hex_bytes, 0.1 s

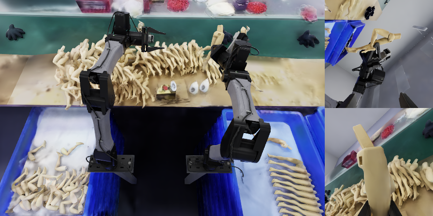R 240 587 608, -19 31 93, 75 66 -7, 22. L 2 561 628, 100 8 -3, 8 -77 63, 55. Camera 884, 0 89 46, 100 -1 0

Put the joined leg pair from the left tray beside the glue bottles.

80E91E7FC71A7466E6FFF8008008008027F980867C
